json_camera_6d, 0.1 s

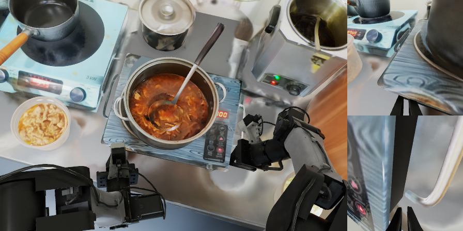R 161 127 874, -57 28 77, 82 28 51, 9. L -155 95 835, -18 -78 60, 97 -5 23, 9. Camera 872, 13 -39 -91
{"right": {"position": [0.161, 0.127, 0.874], "rotation": [0.073, -0.917, 0.392, 0.815, 0.281, 0.506], "gripper": 0.009}, "left": {"position": [-0.155, 0.095, 0.835], "rotation": [0.148, -0.626, -0.765, 0.973, -0.047, 0.227], "gripper": 0.009}}

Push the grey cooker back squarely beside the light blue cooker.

{"right": {"position": [0.161, 0.127, 0.874], "rotation": [0.071, -0.917, 0.392, 0.815, 0.280, 0.507], "gripper": 0.010}, "left": {"position": [-0.152, 0.096, 0.836], "rotation": [0.139, -0.628, -0.766, 0.975, -0.047, 0.216], "gripper": 0.009}}
